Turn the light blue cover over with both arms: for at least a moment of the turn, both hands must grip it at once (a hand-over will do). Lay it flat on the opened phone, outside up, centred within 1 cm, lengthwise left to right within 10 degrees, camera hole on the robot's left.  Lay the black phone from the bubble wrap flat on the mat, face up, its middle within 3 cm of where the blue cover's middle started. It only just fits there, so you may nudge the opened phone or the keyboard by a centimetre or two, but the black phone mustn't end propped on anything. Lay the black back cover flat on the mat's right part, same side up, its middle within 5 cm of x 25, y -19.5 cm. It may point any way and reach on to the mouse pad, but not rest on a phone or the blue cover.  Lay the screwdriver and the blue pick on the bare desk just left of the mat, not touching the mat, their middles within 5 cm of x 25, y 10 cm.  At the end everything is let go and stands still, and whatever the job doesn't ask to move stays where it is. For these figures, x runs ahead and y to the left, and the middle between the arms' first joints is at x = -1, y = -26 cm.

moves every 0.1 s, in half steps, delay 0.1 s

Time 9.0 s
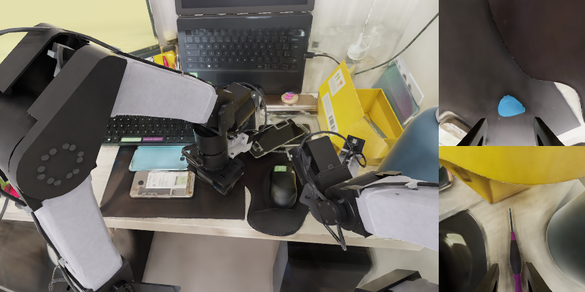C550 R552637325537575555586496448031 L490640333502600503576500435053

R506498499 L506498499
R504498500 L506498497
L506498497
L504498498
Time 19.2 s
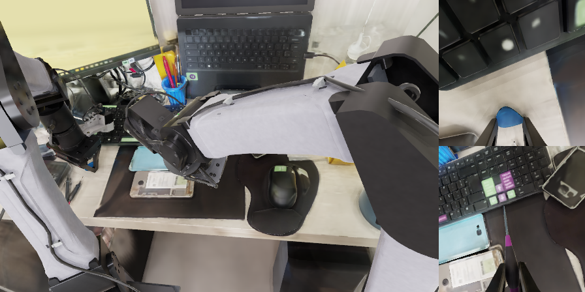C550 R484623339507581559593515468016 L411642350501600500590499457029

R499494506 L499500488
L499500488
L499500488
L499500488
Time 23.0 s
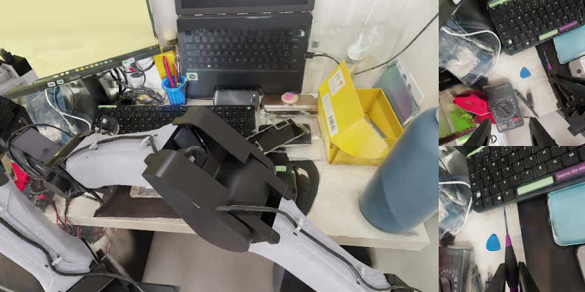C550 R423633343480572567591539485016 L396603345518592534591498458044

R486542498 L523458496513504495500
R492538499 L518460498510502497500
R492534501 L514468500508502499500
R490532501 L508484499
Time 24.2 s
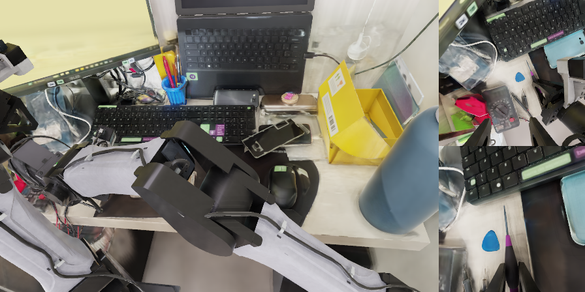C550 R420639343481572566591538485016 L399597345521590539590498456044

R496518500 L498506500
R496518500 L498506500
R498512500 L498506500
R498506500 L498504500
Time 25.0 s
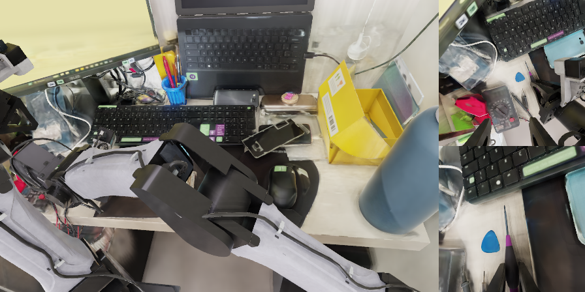C550 R419641343480572567591539485016 L399597345521590539590498456044

R502506498 L498504500
R502506498 L498504500
R502506498 L498504500
R502506498 L498504500
R502506498 L498504500
R502506498 L498504500
R502504498 L498504500
R502504498 L498504500
R502504498
R502504498
R502504498
R502504498
R502504498
R502504498500500498540 L500500500500500502480
R502504498500500498540 L500500500500500502480
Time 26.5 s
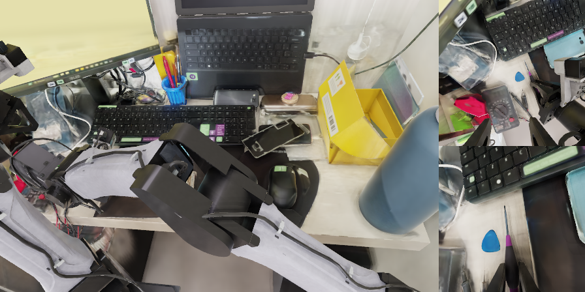C550 R418641343479571567590541485024 L399598344521590538590498457040

R506492499500500498540 L500500500500500502490
R518488498497502494530
R520464498498502496521
R525444497498502498507
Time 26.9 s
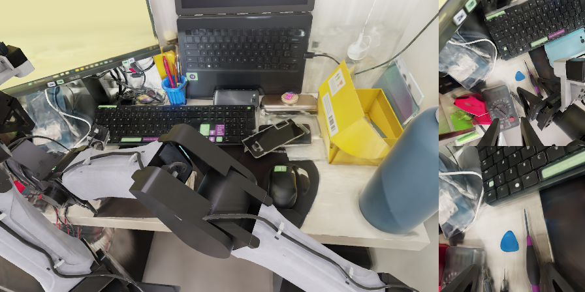C550 R414637344474567569587547487080 L399598344520590538590498457025

R522418498500502502500
R520390500501502508500
R518392502503502508500
R524380519505506513500
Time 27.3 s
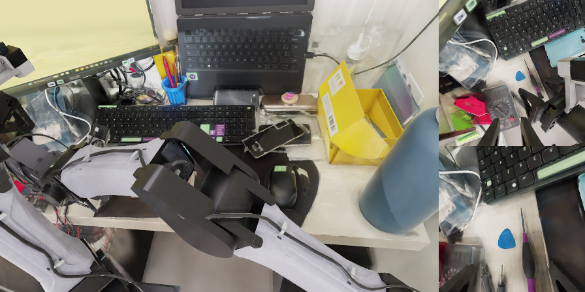C550 R416636343475569567588545487083 L399598344520590538590498457025

R534374534504510515500
R557388549503514510500
R575402563499518506500
R583416568498520504500
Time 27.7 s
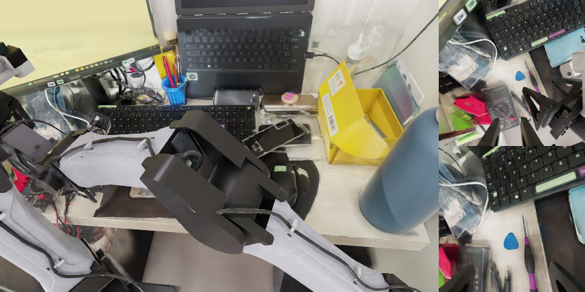C550 R419629345475570567587546484083 L399598344520590538590498457025

R587426564498520502500
R589430554496518502500
R585430546496516502500
R586424544496518504500 L512508503502496500500
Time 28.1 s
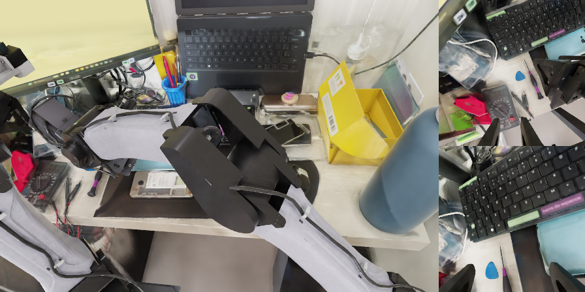C550 R432629355485574566587542474083 L399598344520590538590498457025

R589422546496518504500 L521516506504494500500
R592424542496520502500 L527520509504492500500
R596428539496520502500 L540524519510490501500
R599430535496520502500 L547530525514486504500
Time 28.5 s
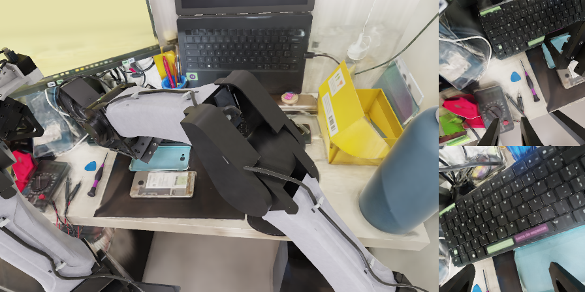C550 R444628362492577563585538464083 L403602344521590538591496459025

R601434531496520502500 L555538528514482504500
R599432529496520502500 L553538534516478504500
R602432525496520502500 L548538542517476506500
R600432521496520502500 L543540543519474506500
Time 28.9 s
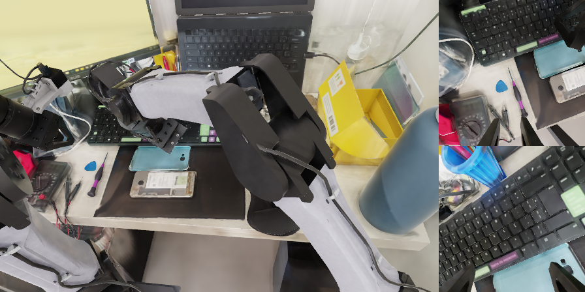C550 R458628367501581558582533453083 L414611344519589541593496464025

R603432516494520501500 L543538545521474506500
R601434513494522501500 L541536547521472506500
R604436510494522501500 L541534549523472507500
R604438504494522501500 L539534551521472506500
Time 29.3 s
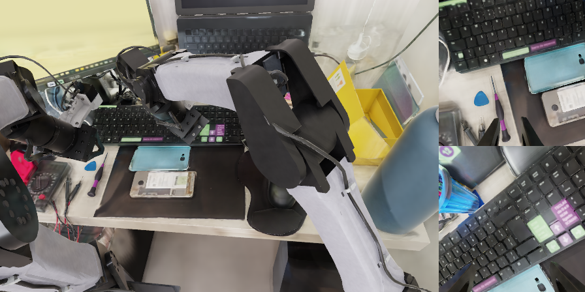C550 R472627371508584553577529443083 L426622346515588545596498472025

R609440498492522501500 L537532550522470504500
R605440498494522501500 L534528552522470504500
R605438494494522501500 L521526549518474504500
R606440488494522501500 L511524546514478504500
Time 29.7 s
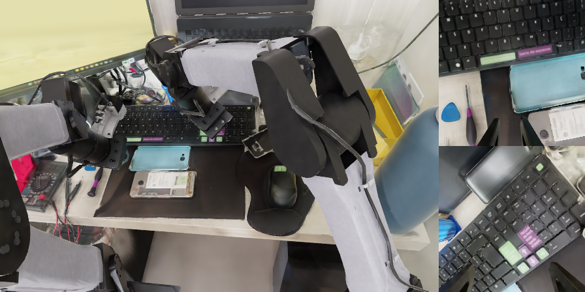C550 R487626372515588546571523433083 L435631348510587549598499480025

R604442484492522501500 L502528540508482503500
R605446478492524501500 L498528532504486502500
R606452474492524501500 L495522524502490502500
R602456469490524501500 L494514521502494502500
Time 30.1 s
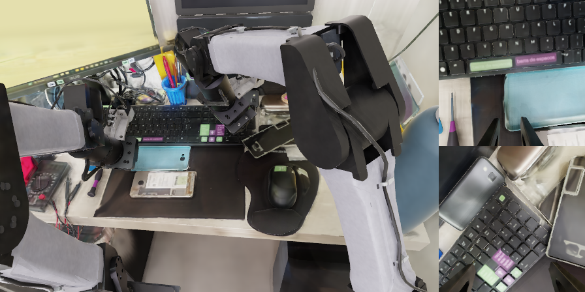C550 R501625372520590538563518424083 L437636351507587550599499487025

R596468467490522501500 L494508519
R588476468492520501500 L496506518
R578482467494518501500 L496500518
R557474474498514502500 L496498518
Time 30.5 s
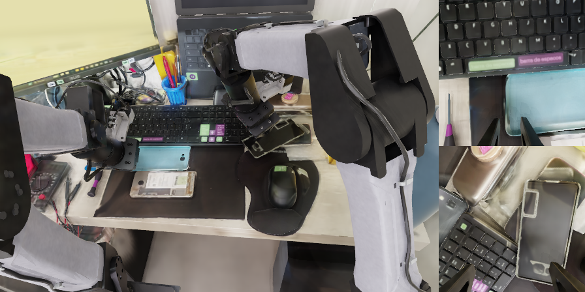C550 R515628368525593528554511417083 L437638352507587549599499488025

R542472483500512500500 L496498516
R532472487502508500500 L496498516
R530476487500508500500 L498498514
R530480487500508500500 L499498512
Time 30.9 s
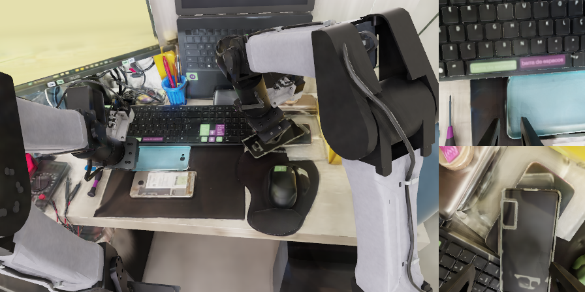C550 R520631366526594523550507414083 L437638352506587549599500489025

R527480491500508500500 L499496510
R525482491500506500500 L499494508
R521486492500504498500 L499496506
R519490492498504498500 L500496504
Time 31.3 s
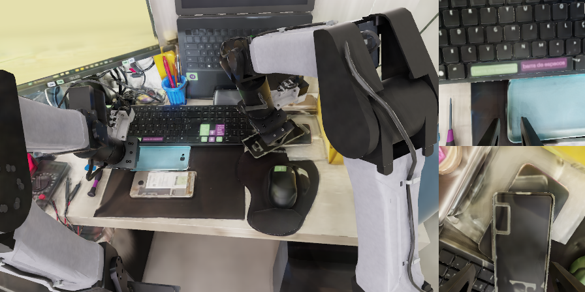C550 R522632365527594521549506413083 L437638353505586550599500489025

R517494494 L500496504
R517492494 L500496504
R517492496 L500496504
R517492496 L500496504
R517492496 L500496502
R517490496
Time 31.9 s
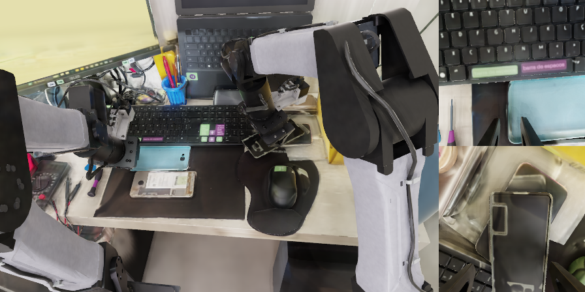C550 R522633365527594520549505413083 L437638354505586550599501489025

R517490496
R514490498
R510490497
R504488496
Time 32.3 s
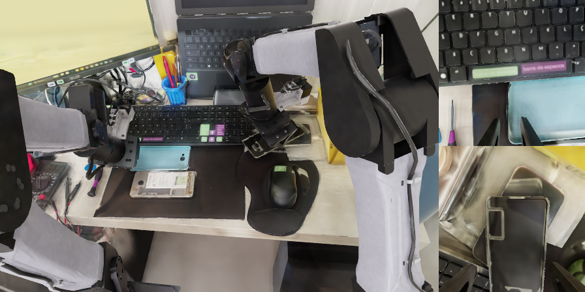C550 R524633364527594519547504412083 L437637354505586551599501489025

R502488498
R502486498
R502486498
R502488498
R502488498
R502488500
R502492500
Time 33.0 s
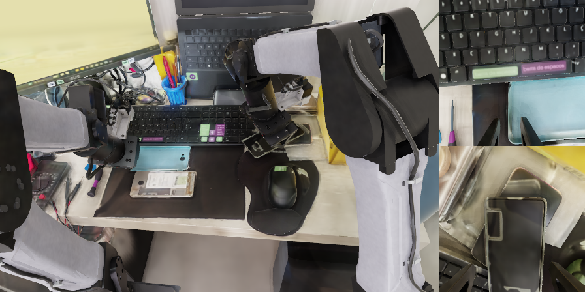C550 R524633364527594519547504412083 L437637354505586551599501489025

R502496500
hold
hold
hold
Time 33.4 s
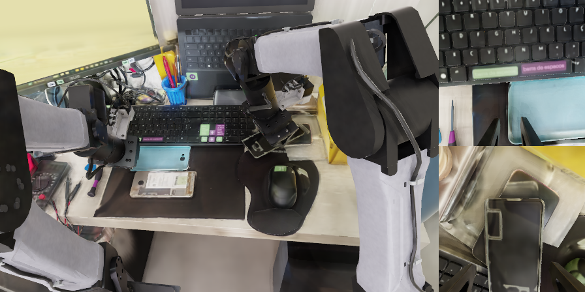C550 R524632364528594520547504412083 L437637354505586551599501489025

R500504500498500498500 L500504500498500500500
R500510500 L500508500496500500500
R500516500494500497500 L500514502494500499500
R500522500494500497500 L500520500492500499500
R500528500492500497500 L500526498490500499500
R500532502492500497500 L500522496490500499500
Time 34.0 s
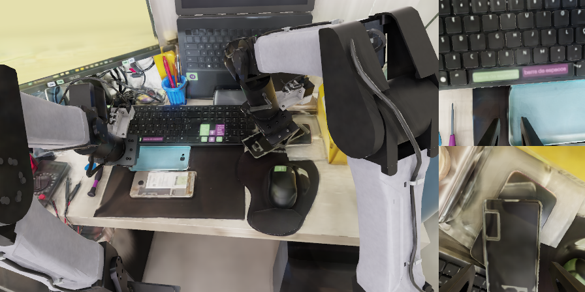C550 R525632364529594519547503412084 L436638355505587550599500489025

R500536502492500497500 L500520498492500499500
R500542502490500497500 L500520498492500499500
R500542502490500497500 L500518496492498499500
R500540502490500497500 L501516494494500499500
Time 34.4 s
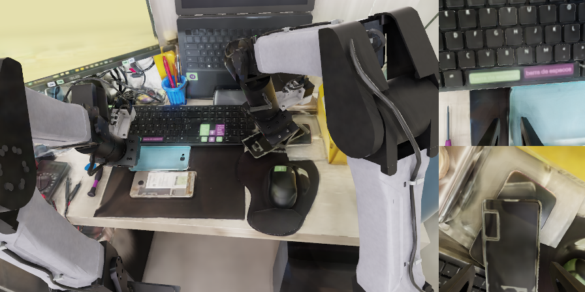C550 R525633363529594518547503412084 L436640355506588547599500489025

R498534502492500497500 L501512494
R498530504494500497500 L501512494
R498530504494500497500 L501512494
R500530504494500497500 L501512494
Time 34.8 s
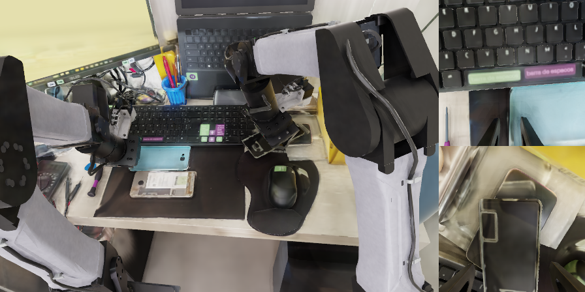C550 R525634363529594517547502412084 L436640355506588547599499489025

R500526504 L501510494
R497514506 L500506496
R497500508 L500504496
R497496508 L500504496
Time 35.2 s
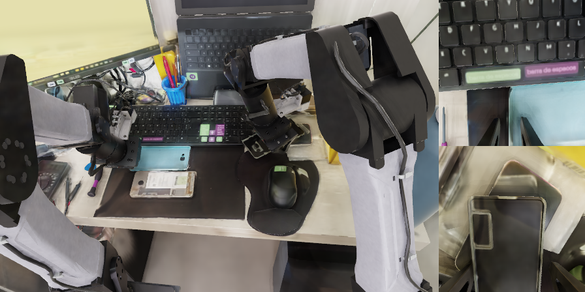C550 R525638363531594514547498412084 L436641355506589546599499489025

R498500504 L500504496
L500504496
L500502496
L500502496
L500502496
L500502496
L500502498
L500504498
L500502498
L500502498
hold
L500502498
L500502498
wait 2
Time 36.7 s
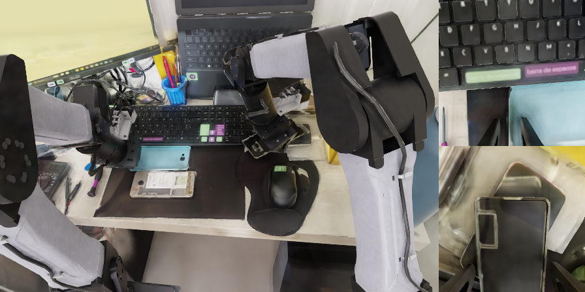C550 R525637364530594515547499412084 L436641355506589546599499489025

L500504498
L500506498
L500506498
L500508498
L500508498
L502508498
L500508498
L500508498
L500508498
L500508498
L500508498
L500508498
R502500498500500500460 L500508498500500500476
R502500498500500500460 L500506498500500500476
R500500498498500500460 L498506496498498500492
R500500498498500500460 L500504496
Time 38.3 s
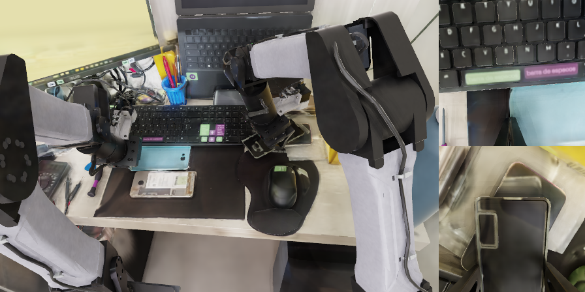C550 R524637364530594515547499412067 L436641355506588546599499489002

R500498498500500500460 L500502496
R500496498 L498502496
R500480498504500502490 L498502498
R500466498508500505490 L500500498
R500442498513500506490
R500418500519500508490
R498396504525500511490 L498498498
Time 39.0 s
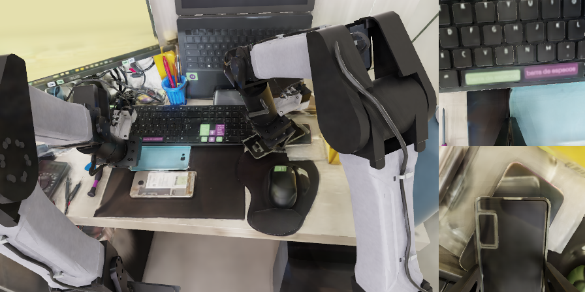C550 R525636363530594516547500412067 L436641355506588546599499489002

R497384506529500513490
R490398497523494511490 L500496498
R485416488517488508490 L500496498500498500500
R468444476506474501490 L498494498
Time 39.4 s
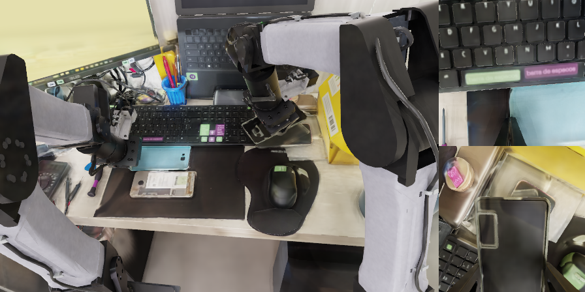C550 R524623365525593527547513413067 L436641355506588546599499489002

R455462467496462496490 L498494498
R438472459491450493490 L498492498
R435474454489446491490 L498490498
R437474455489444493490 L500490498502498500500
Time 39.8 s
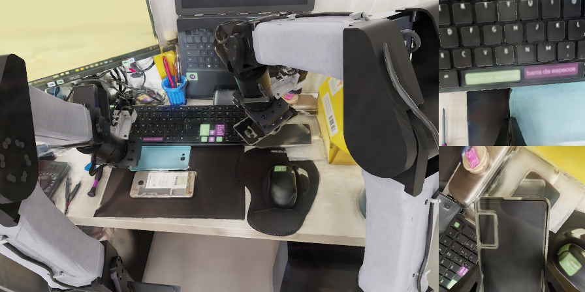C550 R517621362523593529560510420067 L436641355506588546599499489002

R438474457487444492490 L500488498
R439476453487444492490 L498488498
R437478451489444495490 L498486498
R438482443492442499490 L500486498504498500500
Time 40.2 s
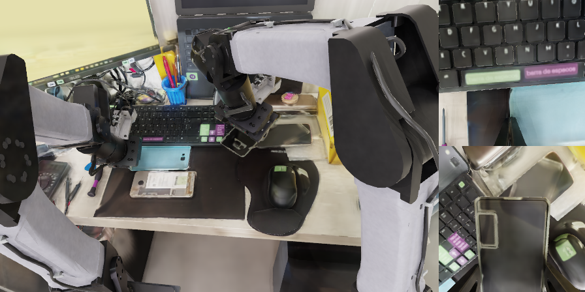C550 R508621356522593528578501437067 L436641355506588546599499489002

R443488433494442501490 L500484498
R448492426498440504490 L500484500
R444488429503440508490 L498482498
R440488439507442513490 L500480500
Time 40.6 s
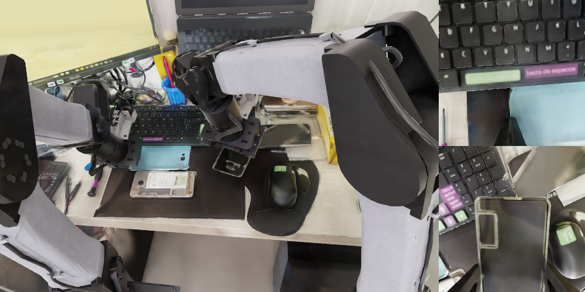C550 R502625345519594527591493460067 L436641355506588546599499489002

R438492445506446515490 L500480500506498501500
R448512462506458515490 L500478500506498501500
R457528475506468515490 L500478500506498501500
R465516490506478515490 L500478500508498501500
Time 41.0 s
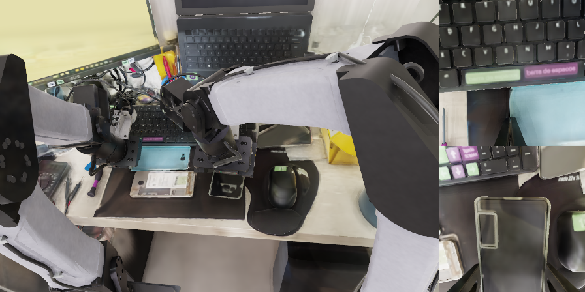C550 R497629335513595529598492482067 L436641355506589546599499489002

R468514500506484515490 L500478502508500501500
R467514506506488515490 L500476502508500501500
R473522503505490513490 L499478506508500501500
R476526499503490510490 L500486504
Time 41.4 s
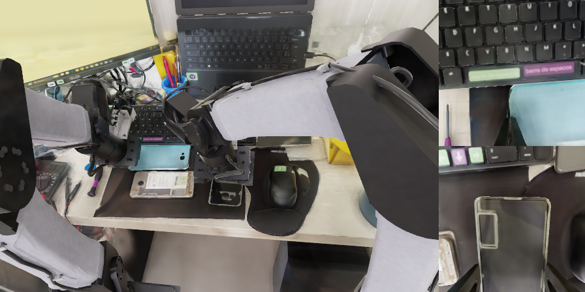C550 R496634334510594532599494486067 L436639355505588548599500489002

R476526499501492510490 L500494502
R478524498501492510490
R478522498499492508490 L500496502
R480520498499492508490 L500496502
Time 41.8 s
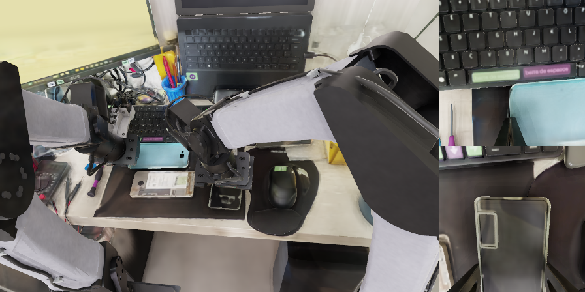C550 R496638334509594532599495486067 L436638355505587549599500489002

R480518498499492508490 L500496502
R482516496499492508490 L500496502
R482514496499492508490 L500496502
R482510496499492508490 L500496502
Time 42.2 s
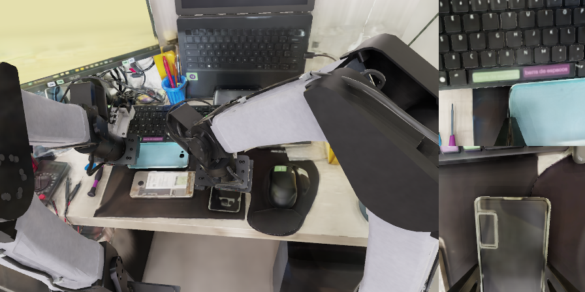C550 R495640335508594533599496486067 L436638355505587549599500489002

R482506496499492506490
R485504494499492506490
R485502494499492506490
R485502494499492506490
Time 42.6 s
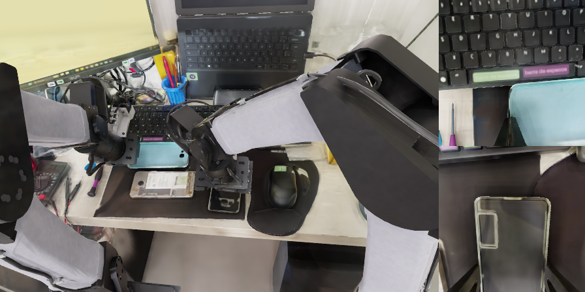C550 R495641335508594533599496486067 L436638355505587549599500489002

R485502494497492506490
R487500494497492506490
R489500495498494504490
R492500495
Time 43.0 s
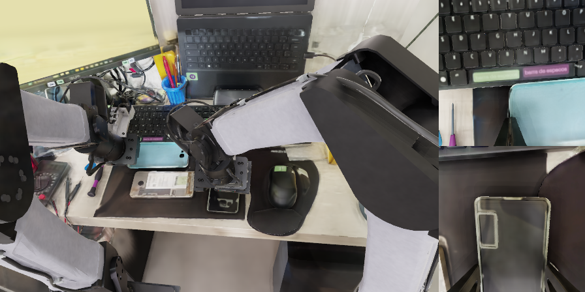C550 R494641335506594533599498489067 L436638355505587549599500489002

R496498496
R498498498
hold
hold
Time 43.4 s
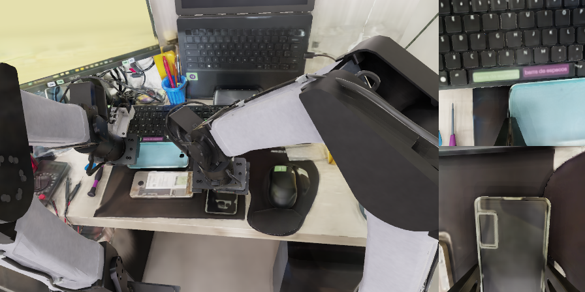C550 R493642334504595532600499490067 L436638355505587549599500489002

hold
R502498502502502500526
R502498502502502500526
R502498502502502500523
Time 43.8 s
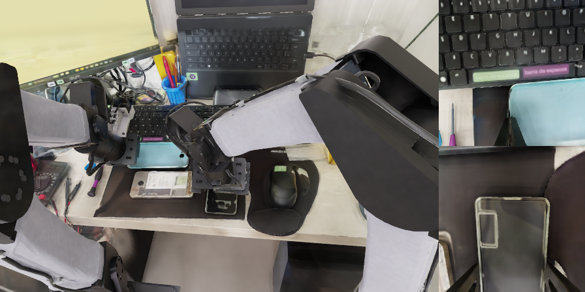C550 R493642334504595532600499490080 L436638355505587549599500489002

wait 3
R502496502 L500496502
R502494502 L500494502504500500500
R500482504504500504500 L500488504
R500470504507500507500 L500482504508500501500
R500454504511500511500 L502480502508500499500
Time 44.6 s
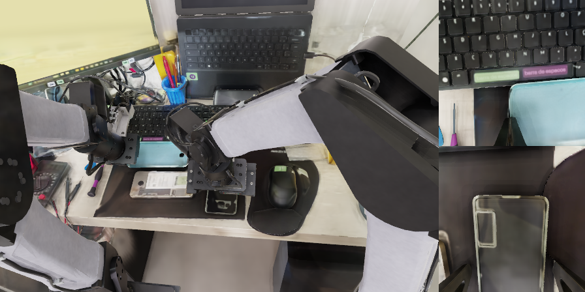C550 R493642333505595532600498490092 L436637355505586550599501489002

R497438506515500514500 L504480500506498497500
R495430509516500518500 L515482496496496485500
R493432511516498520500 L525484491487494476500
R494440513516494522500 L537480490480492464500
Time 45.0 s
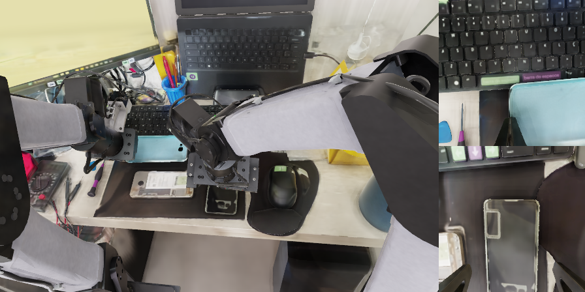C550 R493634333499593537599505490092 L436633356505585553600500491002

R496446518517490526500 L547472491477492455500
R491450523517484532500 L554476486472492449500
R488448531520480536500 L557482478468492444500
R482446534522476541500 L557490474462490441500
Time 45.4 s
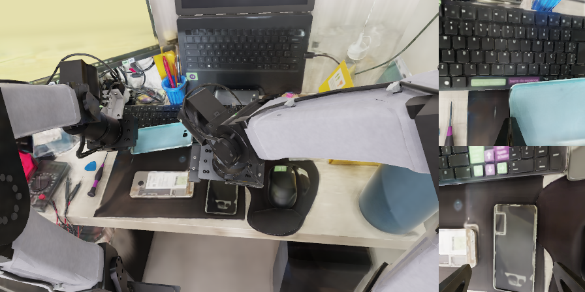C550 R494628334488589543599516495092 L441627357516586548599484496002

R476444534523472543500 L560492470460490441500
R474440535525470543500 L562488471460490441500
R472434537525470543500 L561484473463490439500
R470432537527468545500 L561482473463490439500
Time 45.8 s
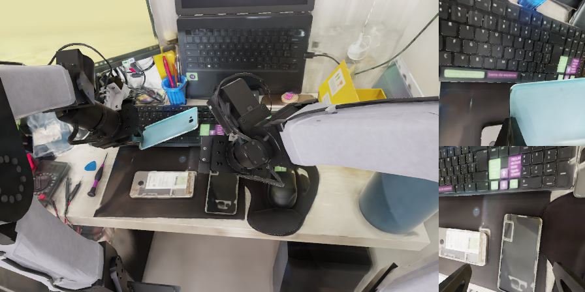C550 R495624337470583547595532504092 L447623356533586538592462505002

R468428535529468546500 L561480475463490439500
R468428533529468546500 L561478475463490437500
R468424533531466546500 L561474477463490437500
R468420533533466548500 L559472476461490437500
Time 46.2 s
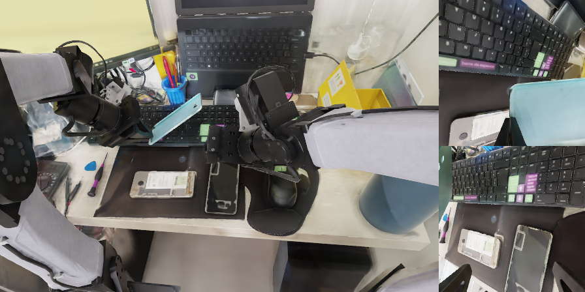C550 R494620341452573549587547515092 L453620354551581531581443516002

R470416531533466548500 L559468478461490437500
R471412529535466548500 L559466480463490437500
R473412527537466546500 L559464480463488437500
R475416525535466546500 L559464480463488435500
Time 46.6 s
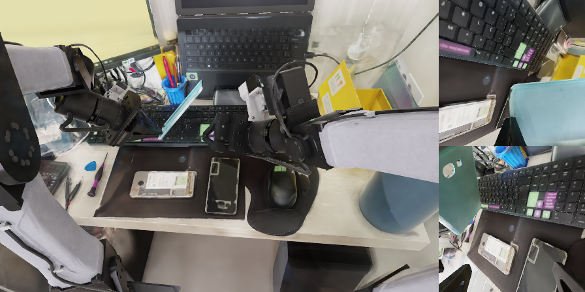C550 R493613345435557550574561528092 L460616353567570523565429528002

R477422524535466544500 L556460482461488435500
R477428522533466544500 L556460484461488435500
R480432518533466544500 L556458486461488435500
R482428518531466544500 L556456486461488435500
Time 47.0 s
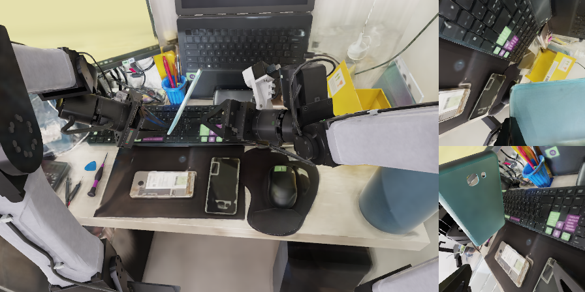C550 R492606349420538547558569543092 L466612351580556520545421541002

R486424517531466544500 L556458484461488435500
R488424515532468542500 L558464482459490435500
R490424513532470542500 L556466482461492435500
R491428509530474534500 L546466489470492444500
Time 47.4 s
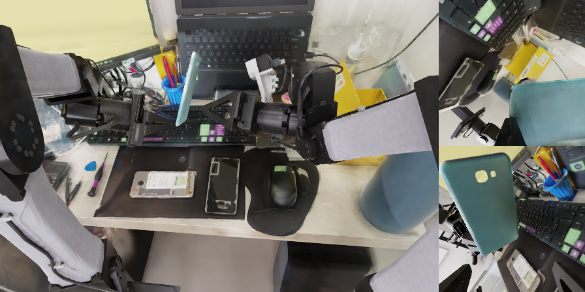C550 R491601353411519541540575553092 L472607350590539519523420555002

R493434505527478527500 L535466492477494453500
R496440504524482519500 L523466495488498466500
R500450504521488512500 L516468498495500475500
R501460506517490508500 L513476495498502480500
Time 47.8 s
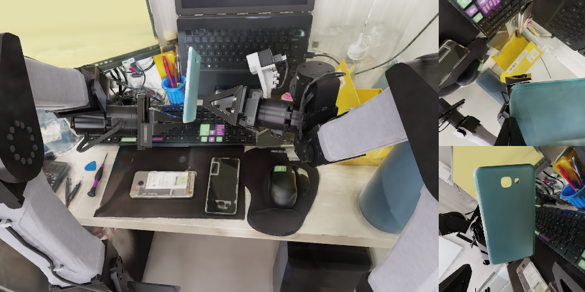C550 R490597353407506535527575560092 L476605350594527521508424565002

R501466508515492506500 L511482491498504482500
R501470508513494506500 L511486487496506483500
R503472510513494506500 L512488485496506485500
R503478508512496503500 L509492489497504488500
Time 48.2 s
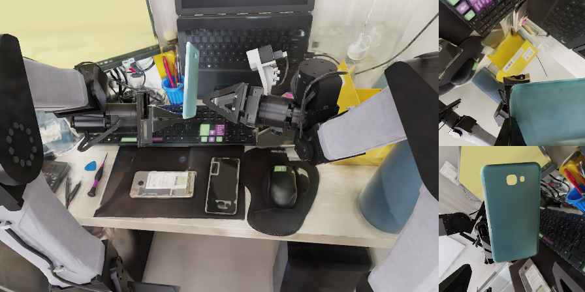C550 R489595353406503533525574563092 L477604350595524521505423564002

R502488504506498503500 L507496491497504490500
R500496500 L505500492497502494500
L502502496
L500506496
